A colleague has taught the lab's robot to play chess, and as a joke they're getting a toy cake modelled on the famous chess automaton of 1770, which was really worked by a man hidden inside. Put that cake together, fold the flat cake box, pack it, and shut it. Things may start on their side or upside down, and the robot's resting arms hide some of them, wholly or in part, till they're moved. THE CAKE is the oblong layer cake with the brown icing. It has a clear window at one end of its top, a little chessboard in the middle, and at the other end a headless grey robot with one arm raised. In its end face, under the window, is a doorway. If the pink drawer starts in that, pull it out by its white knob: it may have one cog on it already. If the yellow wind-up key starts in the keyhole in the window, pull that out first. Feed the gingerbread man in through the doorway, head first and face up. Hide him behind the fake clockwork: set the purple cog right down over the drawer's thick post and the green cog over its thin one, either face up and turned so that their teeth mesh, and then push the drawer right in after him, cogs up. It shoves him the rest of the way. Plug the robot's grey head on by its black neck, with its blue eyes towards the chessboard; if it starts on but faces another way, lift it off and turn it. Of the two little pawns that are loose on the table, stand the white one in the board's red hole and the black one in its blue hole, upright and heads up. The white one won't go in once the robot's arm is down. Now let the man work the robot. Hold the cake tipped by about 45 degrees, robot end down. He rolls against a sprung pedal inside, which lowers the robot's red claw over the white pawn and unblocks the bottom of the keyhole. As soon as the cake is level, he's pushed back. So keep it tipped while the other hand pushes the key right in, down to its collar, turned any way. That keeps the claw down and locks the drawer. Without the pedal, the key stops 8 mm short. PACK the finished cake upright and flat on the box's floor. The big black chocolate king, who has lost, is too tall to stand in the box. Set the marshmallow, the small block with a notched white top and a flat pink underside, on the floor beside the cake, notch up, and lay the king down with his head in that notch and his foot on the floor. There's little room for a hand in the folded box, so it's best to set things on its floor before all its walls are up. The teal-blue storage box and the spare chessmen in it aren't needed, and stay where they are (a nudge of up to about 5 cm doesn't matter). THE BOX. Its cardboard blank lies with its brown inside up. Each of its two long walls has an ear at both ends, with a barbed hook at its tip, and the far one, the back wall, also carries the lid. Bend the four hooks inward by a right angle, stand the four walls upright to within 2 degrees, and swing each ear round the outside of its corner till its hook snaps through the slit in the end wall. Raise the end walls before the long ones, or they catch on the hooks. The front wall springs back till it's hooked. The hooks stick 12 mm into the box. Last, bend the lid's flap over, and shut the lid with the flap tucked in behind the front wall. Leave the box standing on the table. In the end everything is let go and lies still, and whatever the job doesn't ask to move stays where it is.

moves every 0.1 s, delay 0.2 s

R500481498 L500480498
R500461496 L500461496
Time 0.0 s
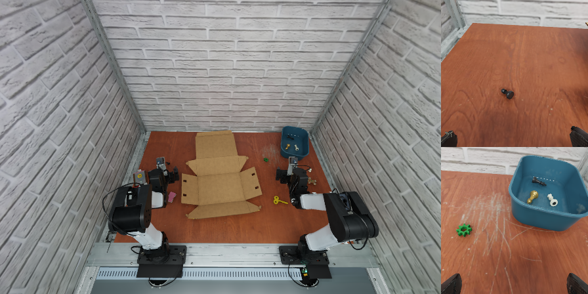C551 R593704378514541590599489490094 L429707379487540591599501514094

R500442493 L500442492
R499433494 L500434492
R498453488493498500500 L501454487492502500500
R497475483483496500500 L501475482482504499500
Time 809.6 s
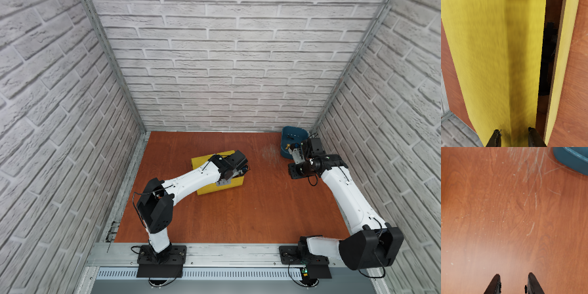C551 R584677354494591541598498518025 L500688359487584553519555419020

L503501502
L503501502
L503501502
L503501502
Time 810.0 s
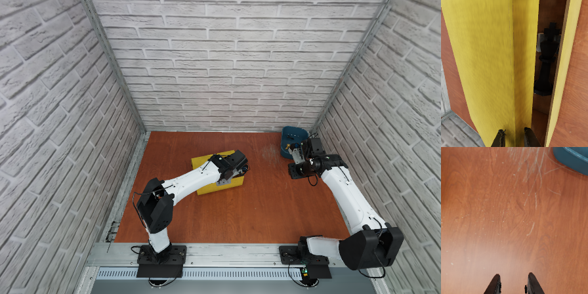C551 R584677354494591541598498518025 L500688360487583554519556419015

L503501502
L503501502
L503501502
L503501502
L502501502
L502501502
L502501501
L502501502
L502501502
L502501502
L502501502
L502501501
L502501501
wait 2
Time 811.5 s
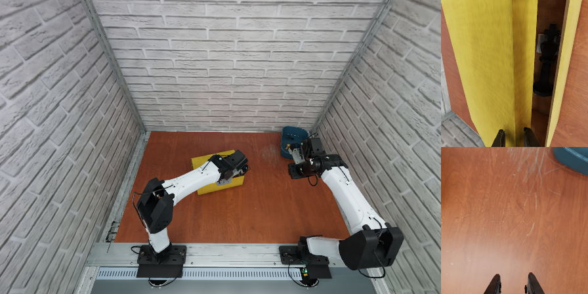C551 R584677354494591541598498518025 L500688360488583555520556420015

hold
L501506498503500501500
L501510497506500502500
L500513497509499502500
L499513497509499502500
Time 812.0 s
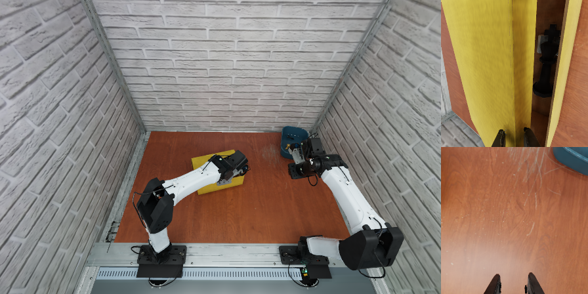C551 R584677354494591541598498518025 L501689360488582556519558421015

L498511497510498502500
L498511498510498502500
L498510498510498501500
L498508499508498500500
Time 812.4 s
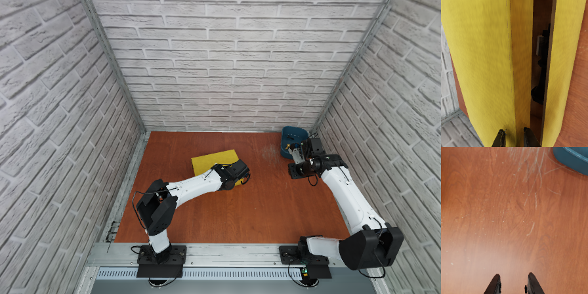C551 R584677354494591541598498518025 L501694359485575564516566426014

L498505499507498500500
L499504499506499500500
L499505499506499500500
L498506499506498500500
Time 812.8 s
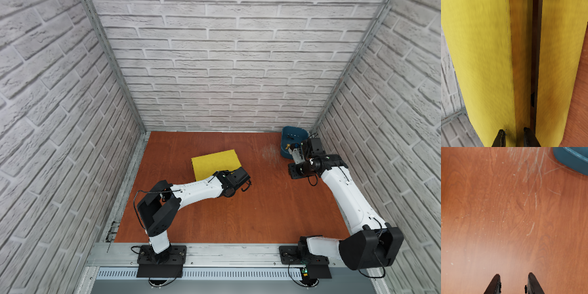C551 R584677354494591541598498518025 L501698359483569570515572432014

L498504499504498500500
L498502499
L498501499
L498501499
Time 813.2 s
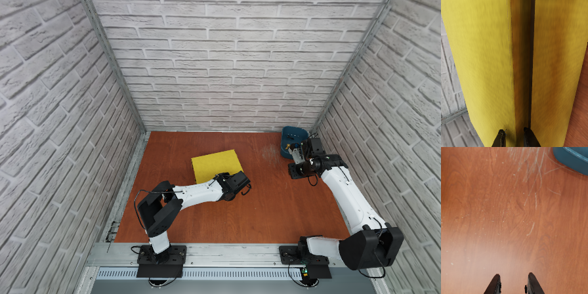C551 R584677354494591541598498518025 L501699359483565574514576436014

L498501499
L498501499
L498501499
L498501499
L498501499
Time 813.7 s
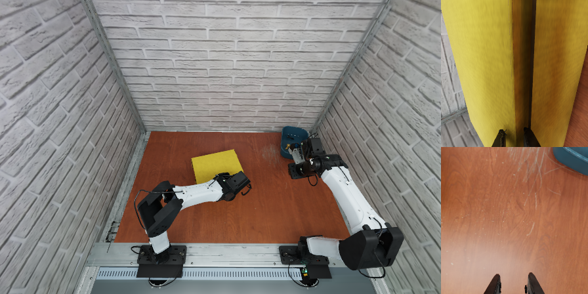C551 R584677354494591541598498518025 L501699359483565574515576437014

L498501499
L498501499
L498501499
L498501499
L497501499
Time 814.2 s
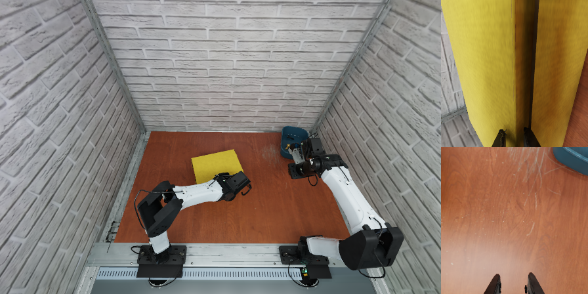C551 R584677354494591541598498518025 L501699359483565574516576437014

L498501499
L498501499
L498501499
L498501499
L498501499
L498501499
L498501499
L498501499
L498501499
L499501498
L499501498
L499501499
L498498500500500501505
L499495500500500500505
L500490499500500500505
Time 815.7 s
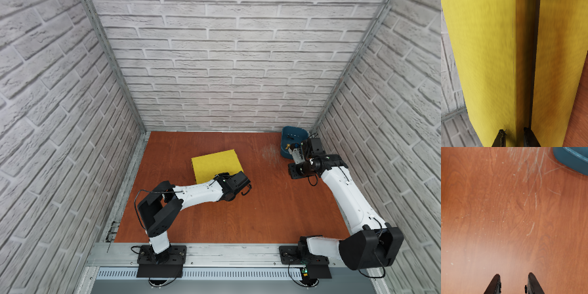C551 R584677354494591541598498518025 L501699359483565574517576437015

L501487496
L503481495499500499496
L505475495500500499495
L507475501500501498490
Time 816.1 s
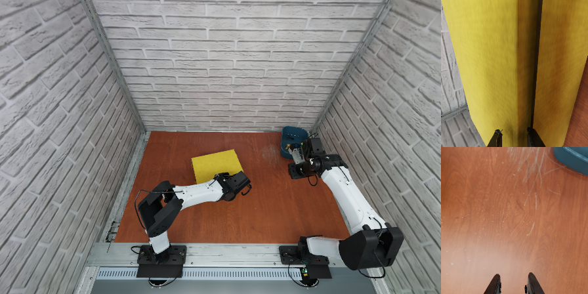C551 R584677354494591541598498518025 L500699359481565574515576437019

L506479506501501498492
L501489511501501499490
L500498514500501499493
L500502513
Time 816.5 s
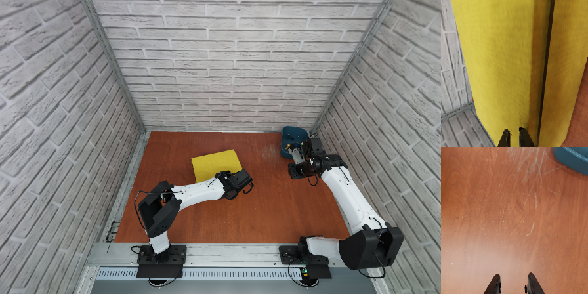C551 R584677354494591541598498518025 L502695359481565574515576437003

L503505509
L506506504501503497500
L506508502501503497500
L505510501500502498500
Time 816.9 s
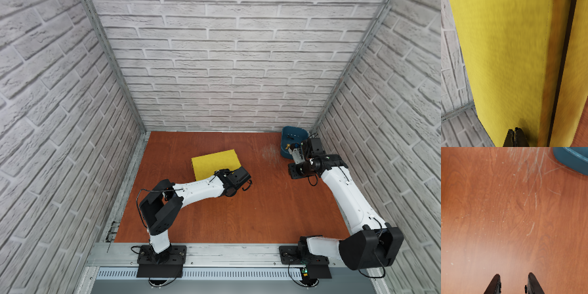C551 R584677354494591541598498518025 L501696362480565574515576437000

L504510500
L503514498
L501516495498502499500
L501518494497502499500
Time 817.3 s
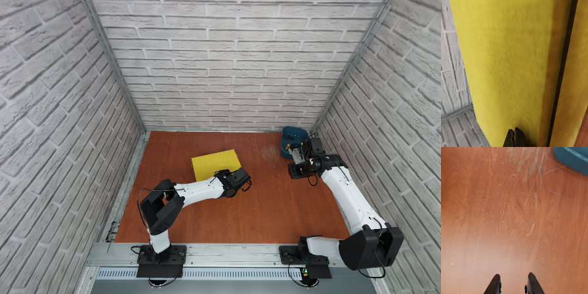C551 R584677354494591541598498518025 L501698363481563575516578439000

L499518493497502500500
L499517493496502500500
L498518492496502501500
L497519491495502501500
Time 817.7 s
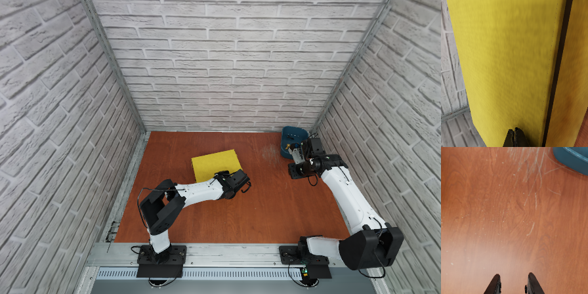C551 R584677354494591541598498518025 L501700363482562576517578440000

L497520490495502501500
L497520490494502501500
L498520490492503501500
L498520490491503501500
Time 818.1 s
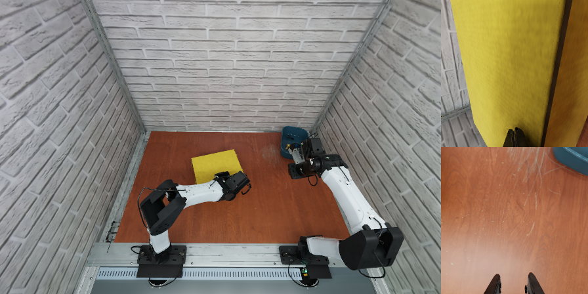C551 R584677354494591541598498518025 L501700363481559579517581444000

L498520490491503501500
L498520490491503501500
L498520490491503501500
L498520489491503501500
L498520490491503501500
L498520490491503501500
L498520489491503501500
R500500500500500500523 L499512491491503501500
R500500500500500500523 L499505493491503501500
R500500500500500500535 L500498494491503501500
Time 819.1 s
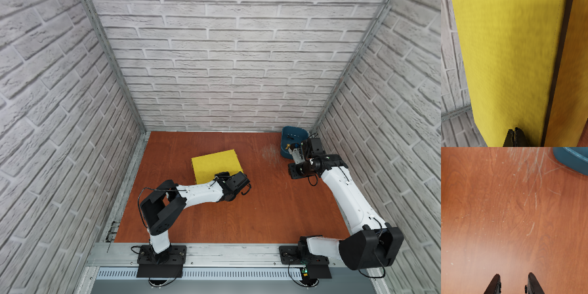C551 R584677354494591541598498518030 L501700363481558579518581444000

R500501500500500500524 L502491496492503501500
R500500500500500500535 L502484497493503500500
R500500500500500500524 L504477500496502499500
R500500500500500500512 L505466497498501498500
